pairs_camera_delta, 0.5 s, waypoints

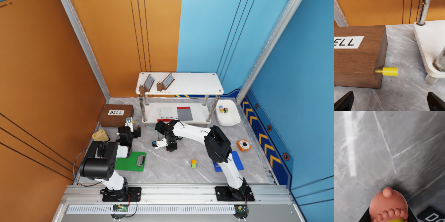R 25 244 900, 0 65 76, -12 -75 64, 36. L -244 107 937, -9 -46 88, 99 2 11, 96. Camera 863, 1 -65 -76

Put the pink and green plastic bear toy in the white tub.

R: position x=+42 y=-46 z=-47 rotation rx=+0.5 ry=+2.9 rz=+5.8 grip=-36 | L: position x=+0 y=+0 z=+0
